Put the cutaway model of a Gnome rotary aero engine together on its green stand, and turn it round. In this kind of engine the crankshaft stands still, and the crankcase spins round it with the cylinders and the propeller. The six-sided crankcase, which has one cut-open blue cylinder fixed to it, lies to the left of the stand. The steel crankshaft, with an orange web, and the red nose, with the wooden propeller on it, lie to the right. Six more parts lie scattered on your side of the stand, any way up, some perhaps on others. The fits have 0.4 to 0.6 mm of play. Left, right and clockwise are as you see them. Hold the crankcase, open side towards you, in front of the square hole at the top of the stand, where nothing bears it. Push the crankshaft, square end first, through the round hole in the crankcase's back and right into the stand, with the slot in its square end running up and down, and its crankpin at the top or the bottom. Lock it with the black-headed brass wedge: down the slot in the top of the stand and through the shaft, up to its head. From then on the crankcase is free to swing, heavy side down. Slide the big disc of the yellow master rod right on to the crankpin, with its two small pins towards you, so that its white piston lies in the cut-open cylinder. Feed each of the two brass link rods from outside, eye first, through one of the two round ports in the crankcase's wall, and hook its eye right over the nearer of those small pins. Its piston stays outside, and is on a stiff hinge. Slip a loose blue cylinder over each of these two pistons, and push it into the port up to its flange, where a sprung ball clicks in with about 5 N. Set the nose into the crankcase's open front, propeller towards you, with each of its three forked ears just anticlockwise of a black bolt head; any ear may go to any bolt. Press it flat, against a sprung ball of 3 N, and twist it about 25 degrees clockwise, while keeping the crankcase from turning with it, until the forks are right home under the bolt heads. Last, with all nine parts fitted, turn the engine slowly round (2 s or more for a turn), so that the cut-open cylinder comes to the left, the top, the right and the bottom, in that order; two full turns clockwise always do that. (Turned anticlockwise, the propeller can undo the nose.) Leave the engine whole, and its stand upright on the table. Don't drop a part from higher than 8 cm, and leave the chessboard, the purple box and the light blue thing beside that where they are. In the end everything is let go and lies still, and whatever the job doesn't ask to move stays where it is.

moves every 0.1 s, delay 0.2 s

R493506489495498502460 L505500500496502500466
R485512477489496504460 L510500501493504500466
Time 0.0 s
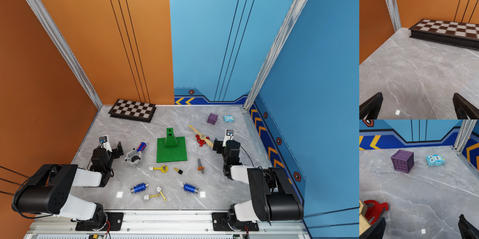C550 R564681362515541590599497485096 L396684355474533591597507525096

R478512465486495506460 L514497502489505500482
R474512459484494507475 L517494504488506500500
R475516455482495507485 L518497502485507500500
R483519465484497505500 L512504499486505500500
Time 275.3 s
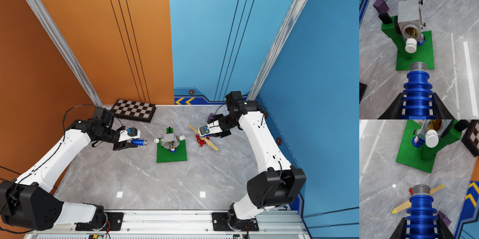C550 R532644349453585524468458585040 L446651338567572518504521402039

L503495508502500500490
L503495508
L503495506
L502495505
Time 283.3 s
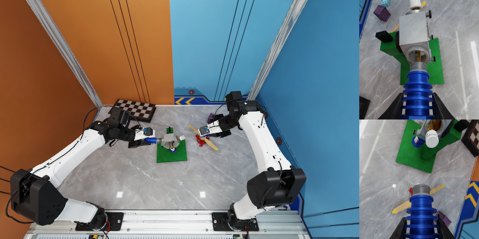C550 R532644349453585524468458585040 L460655344566572522502527404039

hold
L501499499
L501499500500500501490
L502498500
L502497500
L501496501500500502490
L501495501
L500494501500500503490
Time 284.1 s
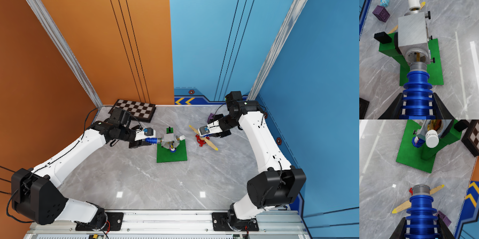C550 R532644349453585524468458585040 L461656343566572521502527404039

L499493501500499504490
L499493501500499504490
L499493501501499504490
L499493501501499504490
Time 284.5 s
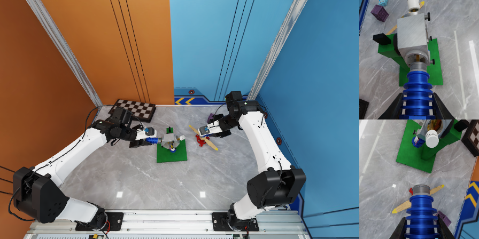C550 R532644349453585524468458585040 L462655343565573520501526403039

L499493501501499503490
L499493502501500503490
L498493502500500503490
L499493502501500503490
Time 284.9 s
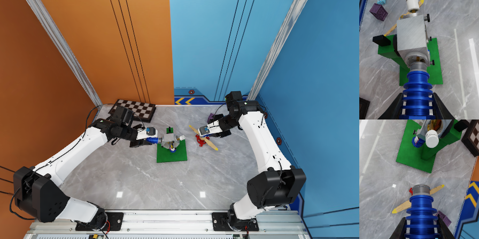C550 R532644349453585524468458585040 L462655343564575520500526403039

L499492501501500504490
L499492501501500504490
L499492501501500504490
L499493502501500503490
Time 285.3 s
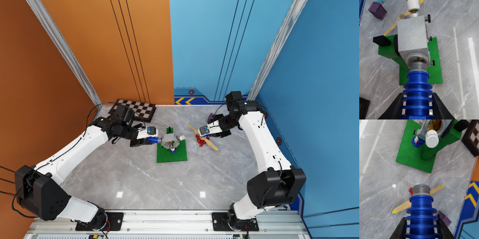C550 R532644349453585524468458585040 L463654343562576519499525403039

L499493501502500503490
L499494501502500503490
L500494500
L499494501
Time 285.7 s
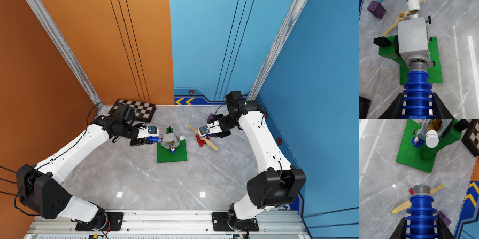C550 R532644349453585524468458585040 L463653344561577519498525403039

L499494501
L499494501
L499494501
L499495501
